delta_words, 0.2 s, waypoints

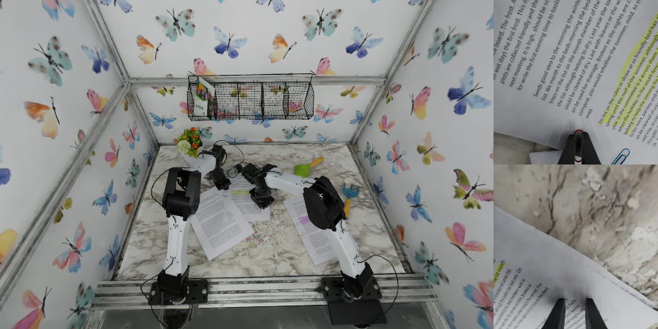R 67 859 463, -1 100 2, 60 2 -80, 20. L -99 857 559, 25 97 6, 46 -6 -88, 7. Camera 873, 0 77 63, 100 0 0

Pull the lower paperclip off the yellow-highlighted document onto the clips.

R right 3 down 10 near 5 tipnear 1 tipright 1 close 1 L left 13 down 2 away 10 tipaway 1 ccw 14 tipleft 3 close 2
